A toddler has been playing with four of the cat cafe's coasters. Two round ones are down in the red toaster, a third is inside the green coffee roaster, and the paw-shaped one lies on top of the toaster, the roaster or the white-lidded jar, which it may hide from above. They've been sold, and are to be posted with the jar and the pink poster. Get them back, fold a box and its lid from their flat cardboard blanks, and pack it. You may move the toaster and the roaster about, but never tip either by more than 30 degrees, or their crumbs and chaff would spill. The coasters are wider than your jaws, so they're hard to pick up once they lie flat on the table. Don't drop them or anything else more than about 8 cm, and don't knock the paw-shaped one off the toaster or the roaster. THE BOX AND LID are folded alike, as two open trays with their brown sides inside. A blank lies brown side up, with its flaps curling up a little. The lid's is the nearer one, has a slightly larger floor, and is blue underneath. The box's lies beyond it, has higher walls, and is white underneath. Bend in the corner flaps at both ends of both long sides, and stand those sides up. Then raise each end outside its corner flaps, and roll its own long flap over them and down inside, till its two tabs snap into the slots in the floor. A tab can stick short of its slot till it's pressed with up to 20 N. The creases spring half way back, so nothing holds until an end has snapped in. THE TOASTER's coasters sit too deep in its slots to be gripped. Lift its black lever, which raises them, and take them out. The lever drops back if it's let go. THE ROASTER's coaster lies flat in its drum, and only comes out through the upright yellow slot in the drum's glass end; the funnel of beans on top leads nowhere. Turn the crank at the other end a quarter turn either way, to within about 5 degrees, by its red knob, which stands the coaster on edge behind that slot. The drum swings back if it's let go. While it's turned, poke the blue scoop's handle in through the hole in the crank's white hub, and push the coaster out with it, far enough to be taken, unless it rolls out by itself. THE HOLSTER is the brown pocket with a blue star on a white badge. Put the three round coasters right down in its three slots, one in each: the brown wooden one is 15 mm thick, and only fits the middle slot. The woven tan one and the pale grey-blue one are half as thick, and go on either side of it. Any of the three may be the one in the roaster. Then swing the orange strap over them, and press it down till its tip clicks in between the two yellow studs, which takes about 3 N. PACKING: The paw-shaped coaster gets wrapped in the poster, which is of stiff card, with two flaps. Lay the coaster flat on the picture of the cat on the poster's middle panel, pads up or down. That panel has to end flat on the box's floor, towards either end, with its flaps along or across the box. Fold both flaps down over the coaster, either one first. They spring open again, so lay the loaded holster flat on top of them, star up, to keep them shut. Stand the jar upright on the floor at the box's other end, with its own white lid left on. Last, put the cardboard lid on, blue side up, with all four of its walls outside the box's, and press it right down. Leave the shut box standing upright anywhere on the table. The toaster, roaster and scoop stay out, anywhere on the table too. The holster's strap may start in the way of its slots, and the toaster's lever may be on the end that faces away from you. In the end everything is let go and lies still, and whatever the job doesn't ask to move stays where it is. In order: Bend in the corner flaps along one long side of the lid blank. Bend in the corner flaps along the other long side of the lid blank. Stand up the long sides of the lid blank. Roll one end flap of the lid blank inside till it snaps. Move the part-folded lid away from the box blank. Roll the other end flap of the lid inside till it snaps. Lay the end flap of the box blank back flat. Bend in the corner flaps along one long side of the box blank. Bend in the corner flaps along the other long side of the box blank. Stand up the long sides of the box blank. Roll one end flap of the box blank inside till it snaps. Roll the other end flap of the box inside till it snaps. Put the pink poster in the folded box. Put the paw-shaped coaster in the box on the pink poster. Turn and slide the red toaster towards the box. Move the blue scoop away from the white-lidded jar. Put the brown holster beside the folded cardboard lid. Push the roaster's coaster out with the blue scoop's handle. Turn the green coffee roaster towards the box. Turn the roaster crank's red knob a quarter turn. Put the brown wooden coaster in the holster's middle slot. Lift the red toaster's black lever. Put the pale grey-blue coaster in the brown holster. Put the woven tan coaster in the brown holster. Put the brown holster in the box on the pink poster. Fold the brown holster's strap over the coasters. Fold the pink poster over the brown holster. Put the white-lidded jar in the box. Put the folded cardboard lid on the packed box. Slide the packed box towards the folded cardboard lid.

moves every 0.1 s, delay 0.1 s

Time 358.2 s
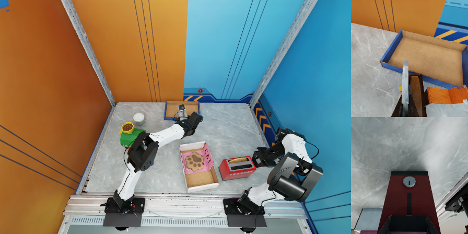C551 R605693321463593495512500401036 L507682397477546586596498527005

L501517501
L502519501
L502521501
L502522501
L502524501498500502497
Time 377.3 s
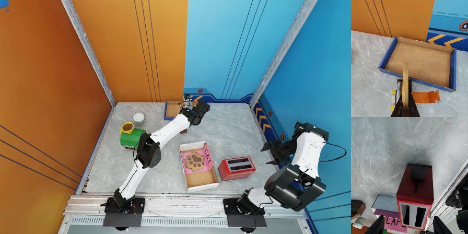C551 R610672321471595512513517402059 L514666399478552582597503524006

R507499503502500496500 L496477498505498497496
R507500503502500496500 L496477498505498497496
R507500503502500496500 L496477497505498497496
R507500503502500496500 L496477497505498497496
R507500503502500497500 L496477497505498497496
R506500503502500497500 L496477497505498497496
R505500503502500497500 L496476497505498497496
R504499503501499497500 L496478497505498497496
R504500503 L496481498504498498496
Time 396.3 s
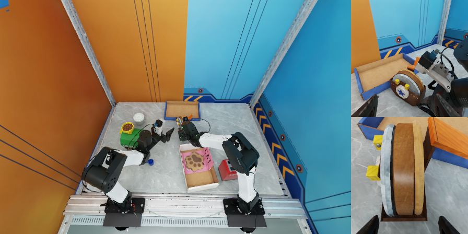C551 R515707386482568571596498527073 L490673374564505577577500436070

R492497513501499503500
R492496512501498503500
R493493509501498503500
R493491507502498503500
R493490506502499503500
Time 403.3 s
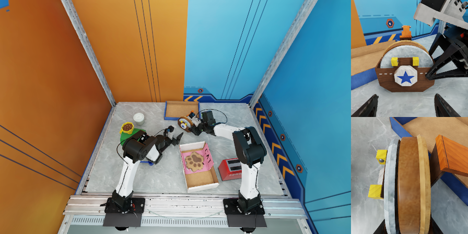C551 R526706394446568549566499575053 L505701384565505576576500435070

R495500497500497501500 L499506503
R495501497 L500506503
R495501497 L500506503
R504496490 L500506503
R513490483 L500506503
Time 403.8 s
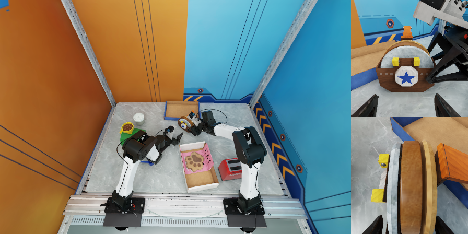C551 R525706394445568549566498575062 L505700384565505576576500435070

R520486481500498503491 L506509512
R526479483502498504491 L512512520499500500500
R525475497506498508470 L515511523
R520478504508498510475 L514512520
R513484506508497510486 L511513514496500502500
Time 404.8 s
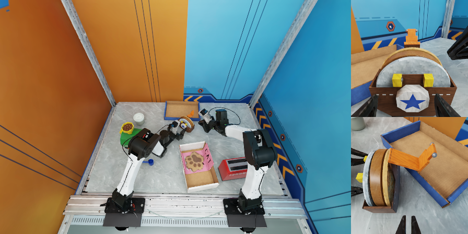C551 R540697398438554557567497574007 L512702395565502576576501435070

R501505499501497505500 L507511504496500502500
R500507496500497504500 L505511503496500502500
R500506496499498504493 L503512502496500502500
R501505497500498504493 L502512500496500502500
R501506496499498504500 L502511499496500502500
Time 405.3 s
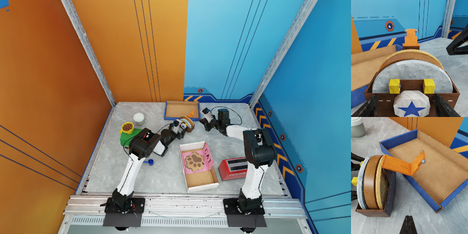C551 R541695400436548559566496575000 L513702397565502576576501435070

R500508495498498503500 L502510499496500502500
R498508493497498502500 L502510499497500501500
R497508492497498502500 L502509499497500501500
R497508492497499502500 L502509500497500501500
R497508492497499502500 L502508499497500501500
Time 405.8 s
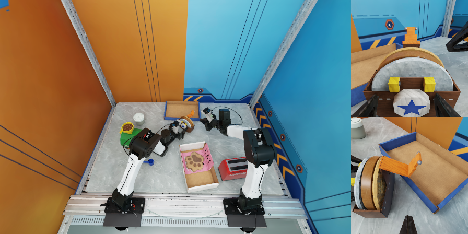C551 R542695401435547560566496575000 L513703397565503576576501435070

R498508492496499502500 L502508500497500501500
R498509491496499501500 L502508499497501501500
R498509491496499501500 L502508499497501501500
R498509491496499501500 L502508499497501501500
R498509491496499501500 L502508500497500501500
R498509491496499501500 L501508500
R498508492496499501500 L501507500
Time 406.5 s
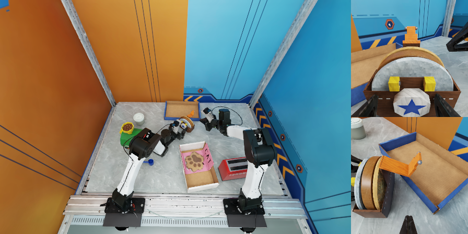C551 R542696401435547560566496575000 L513703397565503576576501435070

R498504495497499502500 L502507500
R498501497 L502507500
R498501498 L502506500
R498501498 L502506499
R499502498 L502506499
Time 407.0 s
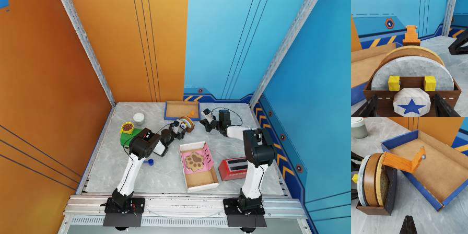C551 R542697399434547558566499575000 L513703397565504576576501435070

R499502498 L502506499
R499502498 L502506499
R499502499 L502506499
R499502499 L502506499
R499501499 L502506499
L501505500
L501504500
L500502500
hold
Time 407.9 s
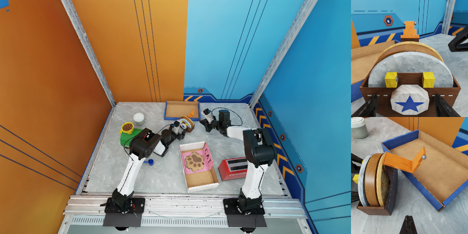C551 R541697399434547558566499576000 L514705396565505576576500435070

L500500501500500500460
L500500500500500500460
L500500500500500500460
L499500501500500500460
L499501501500500500460
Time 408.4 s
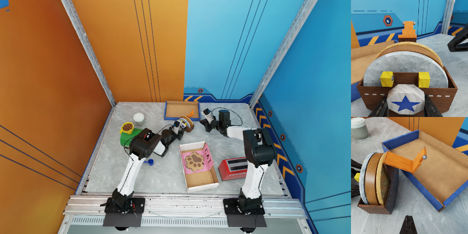C551 R541697399433547558565500576000 L514705396565505576576500435042

L499500501500500500460
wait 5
R491501504503503503500
R482500507506505506500
R473499518507505506500
R466494528507504505500
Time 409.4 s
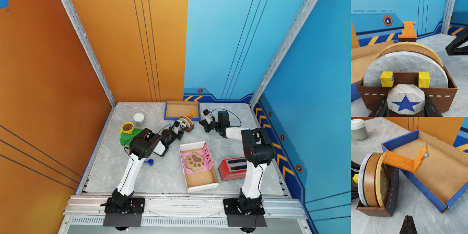C551 R539699399433545559567502575000 L514705396565505576576500435042

R476487529507504504500
R479476533508504503500
R480472533508504502500
R484465528504504498500
R490463516499503494500
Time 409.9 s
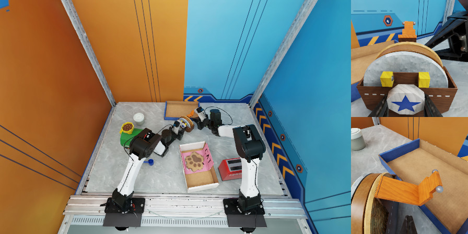C551 R529698408432541561567502574000 L514705396565505576576500435042

R495462504493503489500
R497457498491502486500
R492452490491501483500
R487451483491500482500
R482462475492500483500
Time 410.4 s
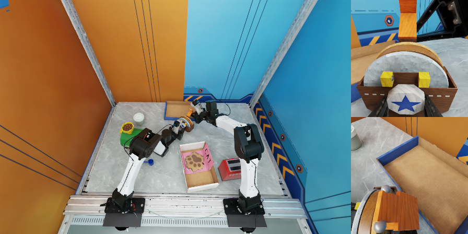C551 R526690411439557555569504572000 L514705397564505576576500435042

R481476469491500484500
R486495469491501485500
R491503474492501486500
R496510483495502489500
R498518487496502490500
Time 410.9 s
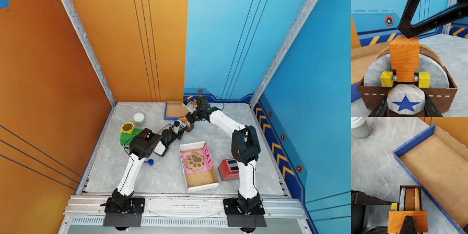C551 R517687402448572547568502573000 L514705397564506576576500435042

R501529491497501493500
R503540492497501494500
R504552491496501494500
R505564489494501494500
R506564487492501492500
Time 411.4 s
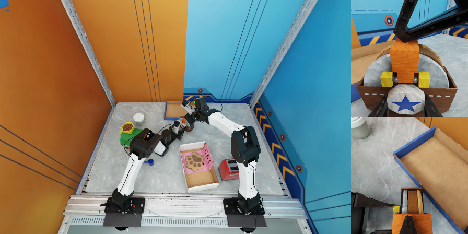C551 R515687402448568551568498573000 L514705397564506576576500435042

R509563484489501490500
R511564481486502488500
R512564480484502488500
R515549479485502488500
R517534479485502489500
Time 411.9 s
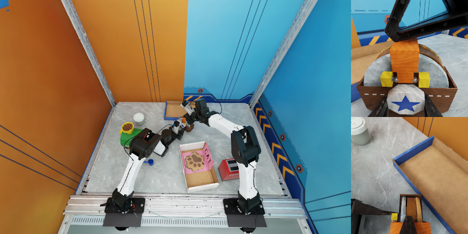C551 R514687404445564554568496574000 L514705397565505576576500435042

R519520478485502489500
R521506478486502490500
R526493476488502491500
R528480474491501493500
R537471471495501496500
R541461471501501499500
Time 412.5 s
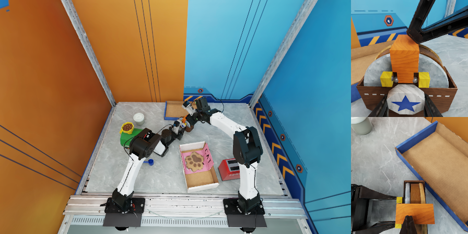C551 R518687398449573547568501573000 L514705397565506576576500435042

R533461476504500501500
R520464485506499502500
R507474493506498501500
R503486495504497500500
R502489496503498500500
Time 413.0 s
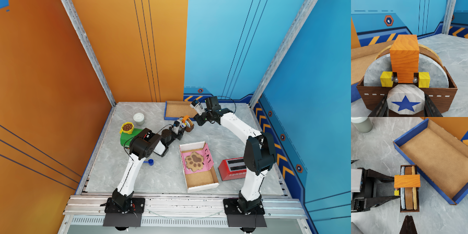C551 R528679392450572548570502571000 L514705397565505576576500435042

R501487497504498500500
R501487497504498500500
R501486497504498500500
R501486497504498500500
R501485497504498500500
R501486497504499500500
R501486497504499499500
R501486498504499499500
R502485498504499500500
R502485499504499500500
R502485499504499500500
R501485498504499500500
R499487476504496493500 L500492500501500499490
R497490454504493487500 L500482500503500498490
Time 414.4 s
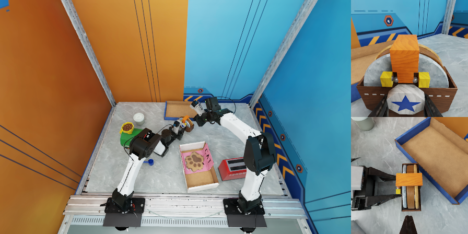C551 R528680391450573546570502572000 L514705397565505576576500435042

R497491439504491482500 L500477500503500498490
R495488436505489481500 L500471500502500499490
R500488441505490481500 L500463500
R505494443505491480500 L500456502502499498490
R507497443505490478500 L500447504504499497490
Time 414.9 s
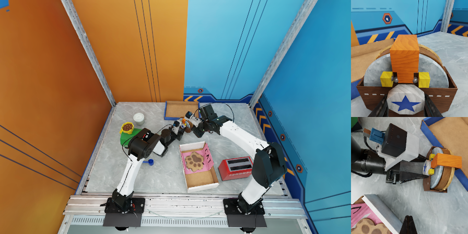C551 R523680368458581540559491580000 L513704395566509575575500434042

R507497442506489477500 L501439506506498496490
R504491446509488476500 L502430507509499495490
R503486450511487476500 L503424507511499494490
R498490453512485473500 L505423507512501495490
R495496455513483470500 L508424507511503497490
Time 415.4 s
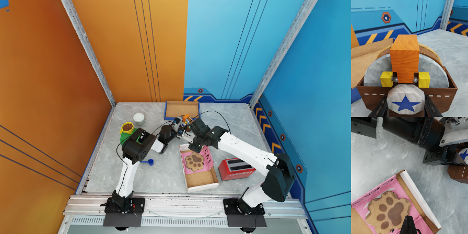C551 R518680345472589536538475589000 L513698394566516574575498434042

R488496459516482470500 L511429506510507502490
R481494464519480472500 L514431505509510505490
R478504466518481476500 L516431502508512507490
R477513466516481481500 L515433500507513508490
R488508481512488487500 L513436498507514508490
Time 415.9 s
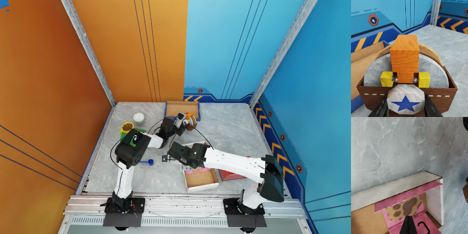C551 R507684324489590543499457590000 L518690392572526564566502425042

R497500496509494493500 L511438497506515508490
R504493507507499497500 L510443495506515507490
R505491510507500498500 L509445495505516506490
R505492508506500498500 L508448492505516506490
R505492508505500498500 L508449491504517505490
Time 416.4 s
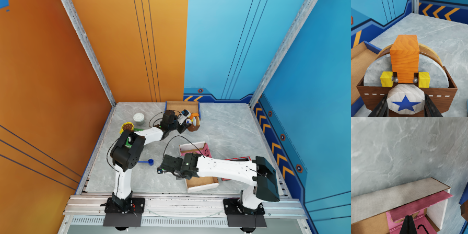C551 R503687319492588546488453588000 L522685389578541547550505413042

R504492507505500499500 L508450488504517504490
R504492507505500499500 L507450487503518503490
R504492507504500499500 L507450485502519502490
R504492507504500499500 L506452483501519501490
R504492507504500499500 L503462485501516501490
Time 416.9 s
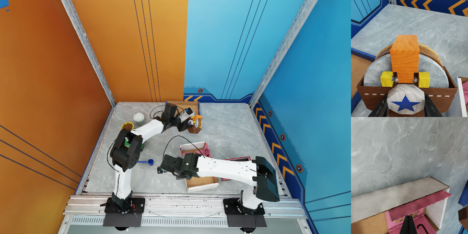C551 R503686319492588546488453587000 L524680383582551527531502405042

R504492506504500499500 L500475486500513501490
R504492506504500499500 L499482491501509500490
R503493505504500499500 L500482497502505499490
R503493505504500499500 L501478503505503497490
R503493505504500499500 L503474506506502496490
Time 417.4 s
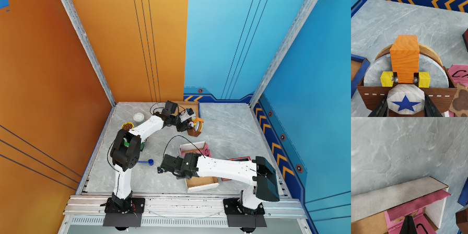C551 R504686320493588547488452587000 L523679377581557515519497402042

R503493504503500499500 L504471508507502495490
R503493504503500499500 L504471508507502495490
R503494504503500499500 L504471509507502494490
R503493504503499499500 L504471509508502494490
R503493504503499499500 L504471509507502494490
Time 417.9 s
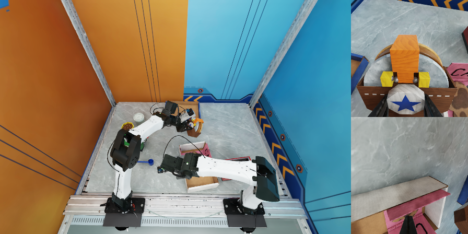C551 R504686320493588548488452587000 L523679377581557514519497402042

R503493504503500499500 L504471509507502494490
R503493504 L504471509507502494490
R503493504 L504471509508502494490
R503493504503500499500 L504470509508502494490
R503493504503500499500 L504473507507501495490
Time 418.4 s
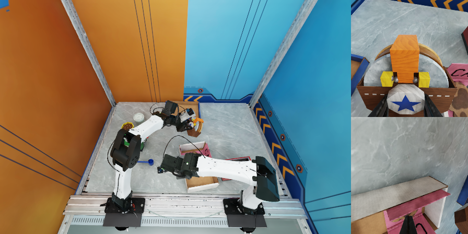C551 R504686320493588548488452587000 L523678377581556514519497402042

R502494503 L503476506506501496490
R502494503 L503477506506501496490
R502494503 L503477506506501496490
R502494502 L503477506506501496490
R502494502 L503478505506501496490
R502494502 L503478505506501496490
R502494502 L503478505506501496490
R502494502 L503478506506501496490
R501494502 L503478505506501496490
R500494502 L503479505506501496490
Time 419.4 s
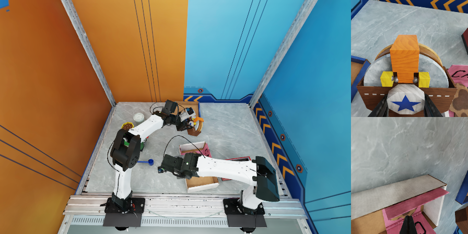C551 R505686320494587549488451586000 L523677378582556514518498402042

R499495501 L503481504505501496490
R499495501 L502481504505501496490
R499495501 L503481504505501496490
R499495501 L502481505505501496490
R499495501 L502481505505501496490
R499495501 L502481505505501497490
R499496501 L502481505505501497490
R499496500 L502482505505501497490
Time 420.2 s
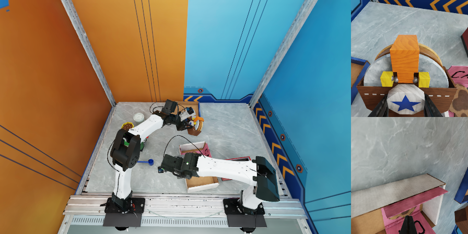C551 R505685321495587549487450586000 L524676378582555514518499402042

R499497500 L502484504504500497490
R499497500 L502486503504500497490
R499497500 L501486503504500497490
R500498500 L501486503504500497490
R500498500 L502486503504500497490
L502486503504500497490
R500498500 L501486503504500497490
R500498500 L501486503504500497490
R499509501 L503480504505501496490
R499520501 L505474505507502494490
R500530502 L505472505507502494490
R502537502 L505470505507502494490
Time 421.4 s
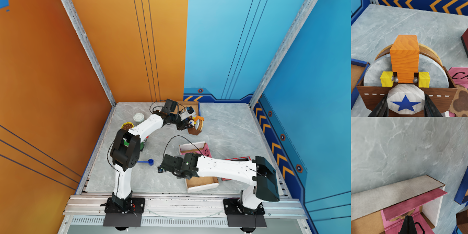C551 R504687321494587550487450586000 L524675378583554514517499402042

R507528504 L505470506506500496490
R512520505 L505471506505499497490
R519513505 L516476498503498500490
R522508504 L527483490501497503490
R522509503 L536491483499497506490
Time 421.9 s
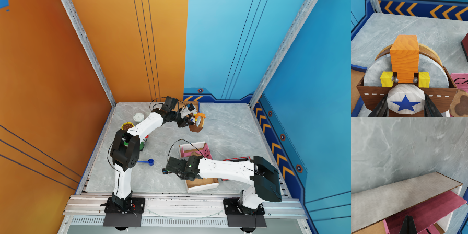C551 R511695322496587550487450586000 L526669379584552516517502402042

R521514502 L542497477498497507490
R520521500 L540501478498496507490
R517524498 L535503482498495508490
R512527496 L533501486499494508490
R508528495 L534497487500494507490
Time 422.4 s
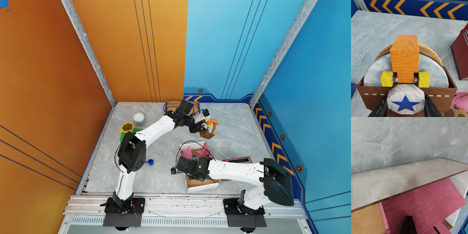C551 R520700323496586551488449585000 L542670367580559512514501401042

R504530494501499503500 L533496484500494507490
R501531493502499504500 L531496482500494507490
R498531493503499504500 L525499482500494508490
R497532494504500504500 L520501483500494509490
R496524496503501503500 L513503483500494510490
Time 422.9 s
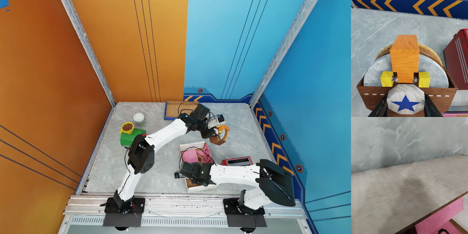C551 R524709322495585552487447584000 L556671357575566511513501401042

R497518497 L508504483500494511490
R497510498 L505506482500494511490
R499509498 L504506483500494511490
R501510497 L502504489501495509490
R502510496 L500505493501495507490
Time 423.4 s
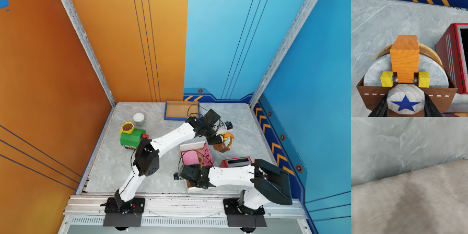C551 R522712322493583555488445582000 L560673348566575510514501401042

R502511496 L498506496501495505490
R503511496 L498505497502496504490
R503511496 L498506498502496504490
R503511496 L498508497502497504490
R503511496 L499509494501497504490
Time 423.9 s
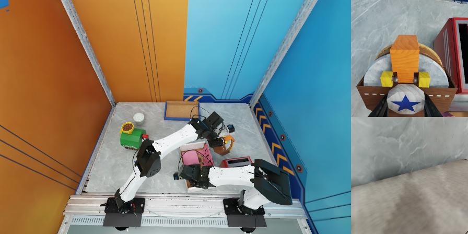C551 R522712322492583555489444582000 L561675345562577510514501401042

R503511496 L499510494501497504490
R503510496 L499508496501497504490
R502507497 L498505499502497503490
R502505497 L498503501502497502490
R502505497 L497503502502496502490
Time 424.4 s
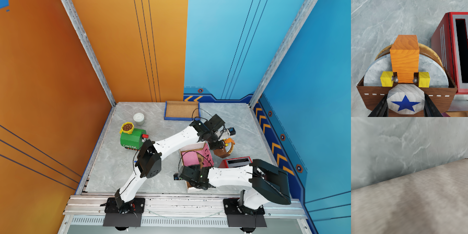C551 R522713322493583556490444582000 L561678343561579509513501401042

R502505497 L497502502502497502490
R502505497 L498501503502496502490
R502505497 L499499503502497501490
R502505497 L499499503502497501490
R502505497 L499499503502497501490
R502505497 L499499503502497501490
R502504498 L499499503502497501490
R502504498 L499499502502497501490
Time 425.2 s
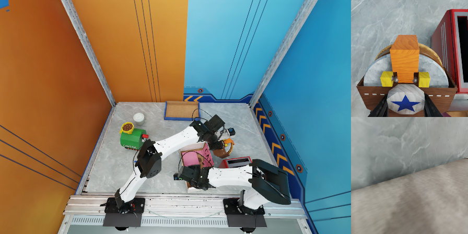C551 R522714322493582556490443582000 L561678343560580509514501401042

R502504498 L499499501502498501490
R502504498
R503504498
R503504498
R502504498
